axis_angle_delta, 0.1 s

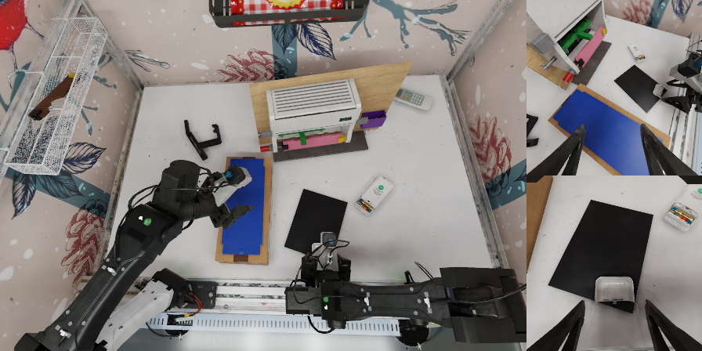R 104 -91 32, 64 -1 -77, -3 -100 -1, 76. L 224 116 199, 39 -66 -64, -86 -50 0, 71. Camera 0 5 853, 39 8 -92, 3 -100 -8

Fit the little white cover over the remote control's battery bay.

right position: 0.3 0.2 -1.0; rotation: -0.37 -0.03 0.93 0.8; gripper: 7.6
left position: 0.0 0.0 0.0; gripper: 7.2
